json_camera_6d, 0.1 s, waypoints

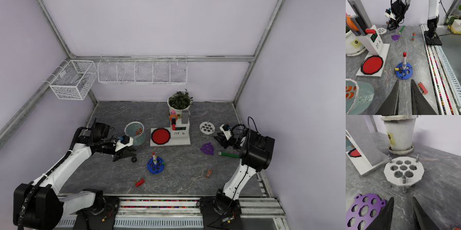R 290 138 979, -66 -23 71, 71 -51 49, 37. L -196 188 749, 86 28 43, 7 76 -64, 20. Camera 886, 0 -64 -77
{"right": {"position": [0.290, 0.138, 0.979], "rotation": [-0.253, -0.825, -0.505, 0.706, -0.515, 0.487], "gripper": 0.037}, "left": {"position": [-0.196, 0.188, 0.749], "rotation": [0.510, -0.583, -0.633, 0.070, 0.761, -0.645], "gripper": 0.020}}

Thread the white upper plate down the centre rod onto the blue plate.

{"right": {"position": [0.295, 0.125, 0.977], "rotation": [-0.272, -0.799, -0.537, 0.702, -0.546, 0.457], "gripper": 0.036}, "left": {"position": [-0.196, 0.188, 0.749], "rotation": [0.509, -0.581, -0.634, 0.077, 0.765, -0.639], "gripper": 0.019}}
